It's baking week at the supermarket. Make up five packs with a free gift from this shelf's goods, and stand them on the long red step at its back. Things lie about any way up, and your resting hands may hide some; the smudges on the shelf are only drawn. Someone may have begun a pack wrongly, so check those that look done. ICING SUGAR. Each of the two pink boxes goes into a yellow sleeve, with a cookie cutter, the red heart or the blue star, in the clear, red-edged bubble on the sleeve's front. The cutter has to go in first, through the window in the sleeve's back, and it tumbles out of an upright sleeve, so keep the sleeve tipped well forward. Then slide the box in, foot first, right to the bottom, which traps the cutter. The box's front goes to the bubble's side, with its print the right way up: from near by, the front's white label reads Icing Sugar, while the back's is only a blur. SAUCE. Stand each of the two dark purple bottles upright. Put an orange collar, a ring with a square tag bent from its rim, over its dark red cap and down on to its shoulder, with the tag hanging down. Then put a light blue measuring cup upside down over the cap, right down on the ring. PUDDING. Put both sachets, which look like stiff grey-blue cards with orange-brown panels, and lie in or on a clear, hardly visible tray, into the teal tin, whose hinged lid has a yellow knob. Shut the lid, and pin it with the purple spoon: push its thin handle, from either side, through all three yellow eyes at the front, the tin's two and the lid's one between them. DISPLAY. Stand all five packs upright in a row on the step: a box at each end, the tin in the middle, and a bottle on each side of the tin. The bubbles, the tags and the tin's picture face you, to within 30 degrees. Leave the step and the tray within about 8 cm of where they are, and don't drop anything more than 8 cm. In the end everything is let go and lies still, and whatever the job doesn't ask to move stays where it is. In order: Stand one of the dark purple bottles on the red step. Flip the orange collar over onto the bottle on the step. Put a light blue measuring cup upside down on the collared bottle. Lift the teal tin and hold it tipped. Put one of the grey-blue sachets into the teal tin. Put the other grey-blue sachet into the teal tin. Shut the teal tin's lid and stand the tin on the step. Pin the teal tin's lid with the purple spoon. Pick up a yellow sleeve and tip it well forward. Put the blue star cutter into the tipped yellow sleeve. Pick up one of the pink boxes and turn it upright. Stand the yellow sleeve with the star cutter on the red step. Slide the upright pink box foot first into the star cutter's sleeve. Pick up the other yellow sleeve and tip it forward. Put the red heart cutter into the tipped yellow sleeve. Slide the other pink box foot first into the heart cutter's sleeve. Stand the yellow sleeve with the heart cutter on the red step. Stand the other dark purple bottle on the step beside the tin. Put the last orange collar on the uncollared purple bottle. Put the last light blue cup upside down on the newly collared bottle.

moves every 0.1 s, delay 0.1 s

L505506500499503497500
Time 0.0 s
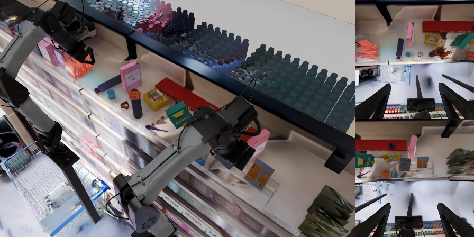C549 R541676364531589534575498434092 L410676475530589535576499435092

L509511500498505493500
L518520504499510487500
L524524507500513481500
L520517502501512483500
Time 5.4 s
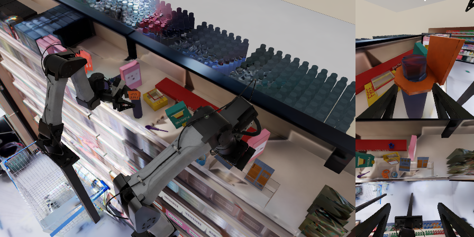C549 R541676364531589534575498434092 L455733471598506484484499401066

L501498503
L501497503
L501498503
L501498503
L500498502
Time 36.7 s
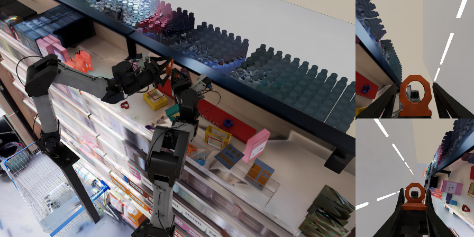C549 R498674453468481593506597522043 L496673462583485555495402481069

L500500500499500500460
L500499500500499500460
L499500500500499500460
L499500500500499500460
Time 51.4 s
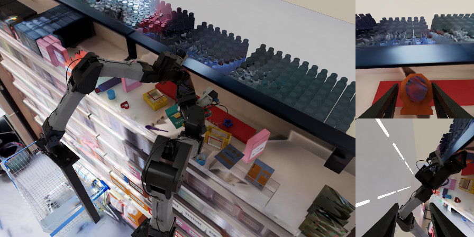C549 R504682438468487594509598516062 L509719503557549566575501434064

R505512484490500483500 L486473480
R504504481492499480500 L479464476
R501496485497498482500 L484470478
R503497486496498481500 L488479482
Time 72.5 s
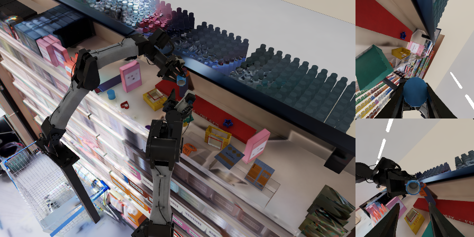C549 R504701455513482598586550497058 L507701470575545452552414500038

R498504496 L499499533522490500500
R497504497 L499494538527489499500
R497505497 L496492541528488500500
R497505497 L493492543528488501500
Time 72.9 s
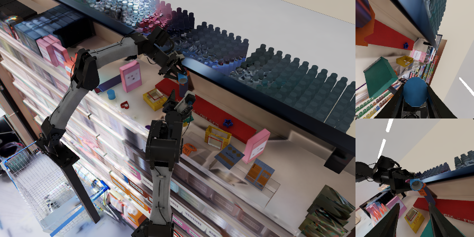C549 R504701454513482598586550497058 L508700477579552467551415487038

R497504498 L493495543528488501500
R498503499 L494497544529487501500
R499502500 L492498543528487502500
L490500542527487504500
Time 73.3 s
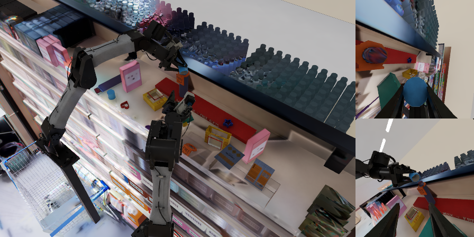C549 R503702454513482598586550497058 L509697489583555492550420468038

L490502543527487504500
L490503543527486504500
L489503542526486504500
L488503538523487505500
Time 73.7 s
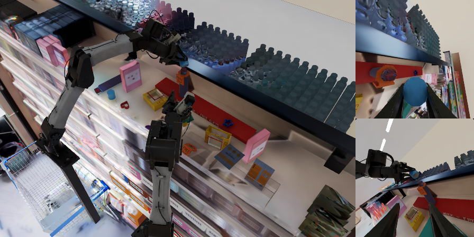C549 R503702454513482598586550497058 L510696498584553512552427455038

L488502530518490505500
L489508523513492504500
L490511518510494503500
L490514515508494503500
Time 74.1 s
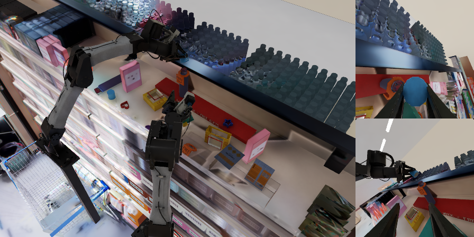C549 R503702454513482598586550497058 L510697504583550524555434448038

L490514513506495504500
L490511510505496503500
L492509509504496502500
L492511508503497502500
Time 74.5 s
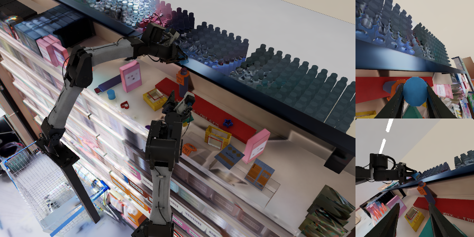C549 R503702454513482598586550497058 L510700505583550526555436447038

L492511507503497502500
L491508507502497502500
L491506507502497503500
L491502507502497502500
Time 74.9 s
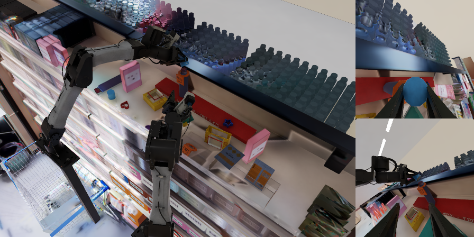C549 R503702454513482598586550497058 L510702505583549527555436447038

L491502507503497502500
L491502507502497502500
L491502507502497502500
L492500506502497502500
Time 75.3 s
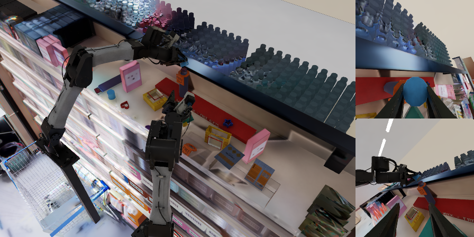C549 R503702454513482598586550497058 L509703506582550527556436447038

L495500505502498502500
L498500502
hold
hold
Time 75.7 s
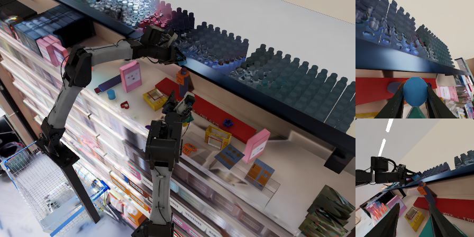C549 R503702454513482598586550497058 L508702507581550530558438447038

hold
hold
hold
hold
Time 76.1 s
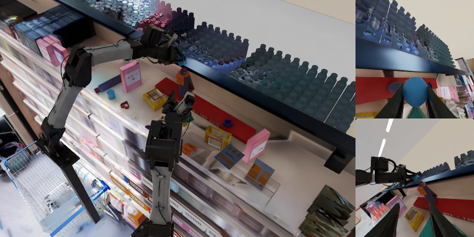C549 R503702454513482598586550497058 L507703507581551530558438447038

hold
L501499500
hold
L501501501
L500504502
L500507502499500500500
L500511503
L500514503
L500517503
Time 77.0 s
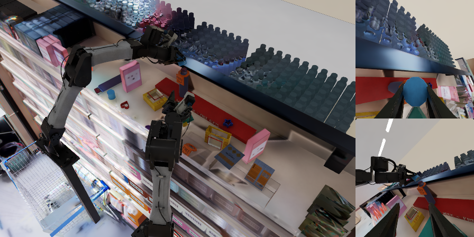C549 R503702454513483598586550497058 L508703507581550530558438447038

L499518502
L500515500
L502512497
L503511497
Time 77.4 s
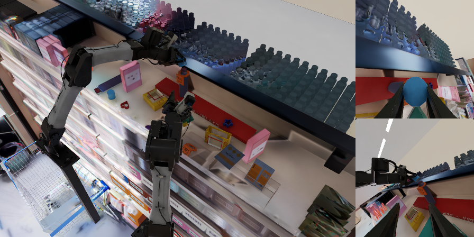C549 R503702454513483598586550497058 L508704507581551530558438447038

L504510495
L504510495
L503509496
L503508496
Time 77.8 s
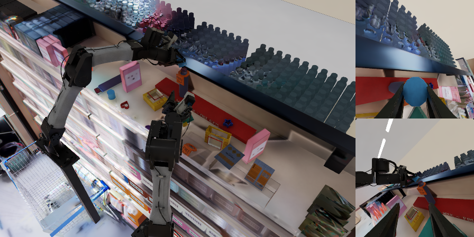C549 R503702454513483598586550497058 L507705507581551530559438447038

L503508496
L503507496
L504507496
L504507496
L503507496
L502507498
L500505499
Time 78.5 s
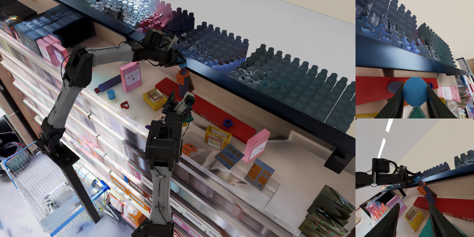C549 R503702454513483598586550497058 L508706506581551530559438448038

L500503501
L500503501
L500503501
L500503501
L500502501
L500503500
L500503500
L500503500
L500503500
L500503500
L500502500
L500501500501501501500
L500500499503502501500
L502503497509506504500
L503505496516510506500
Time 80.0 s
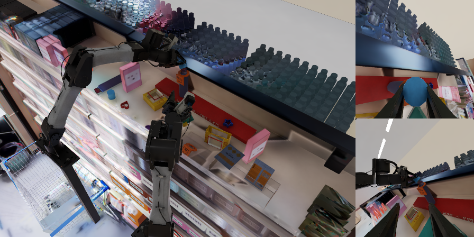C549 R503702454513483598586550497058 L508707506581551530558440445038

L505505494520513508500
L506507492522515509500
L506505492524515509500
L505506493524515509500
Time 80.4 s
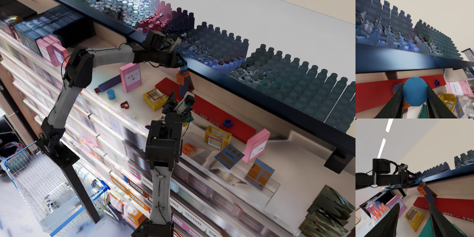C549 R503702454513483598586550497058 L509707505581550530554457427038

L504506493524515509500
L504504493523515509500
L504503493522514509500
L503503493521514508500
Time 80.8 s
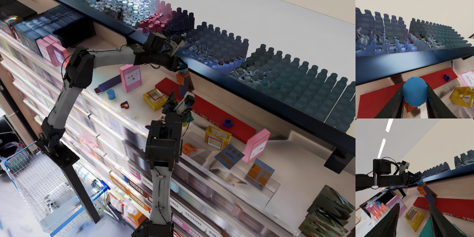C549 R503702454513483598586550497058 L510708504581550530547476415038

L503504493520513508500
L503504493519512507500
L502503495515510505500
L501504497512508504500
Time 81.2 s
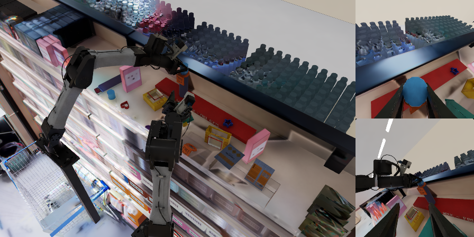C549 R503702454513483598586550497058 L510711502581551530538495407038

L499503501508505503500
L498502503505503502500
L498502504503502501500
L499502503
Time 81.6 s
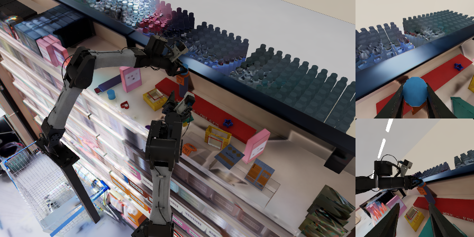C549 R503702454513483598586550497058 L510711502581551530535500406038

L499502502
L500502501
L500502501
L500502501
L500502501
L500502500
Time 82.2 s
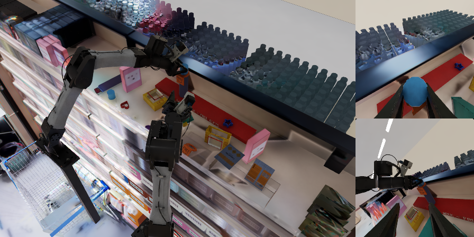C549 R503702454513483598586550497058 L510711502581551530535501406038

L500502500
hold
hold
hold
